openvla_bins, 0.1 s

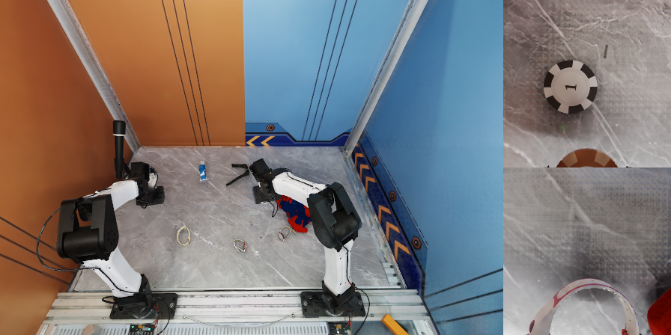R 56 126 942, -5 34 94, 98 -18 11, 57. L -401 136 942, -5 30 95, 99 -12 9, 38. Camera 855, 1 -66 -75

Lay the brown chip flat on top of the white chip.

134 121 135 127 128 128 101 128 128 128 128 129 127 70
